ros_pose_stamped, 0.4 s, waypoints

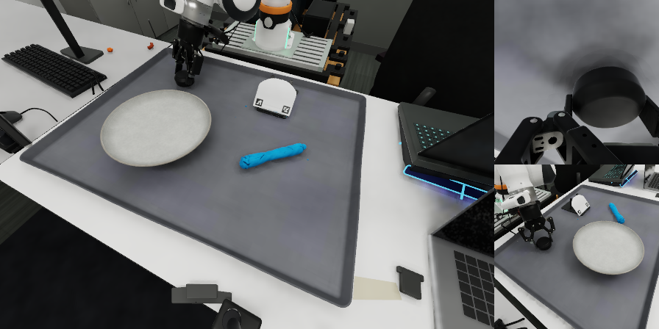R 432 -152 24, 41 -19 -90, 42 91 0, 67. Camera 900 302 416, -51 -23 -83, -43 90 2
pose: {position: {x: 0.4321, y: -0.1524, z: 0.0244}, orientation: {x: 0.211, y: 0.950, z: -0.048, w: 0.224}}
gripper: {position: 0.0672}

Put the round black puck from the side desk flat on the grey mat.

pose: {position: {x: 0.4276, y: -0.1530, z: 0.0213}, orientation: {x: 0.210, y: 0.950, z: -0.048, w: 0.224}}
gripper: {position: 0.0451}
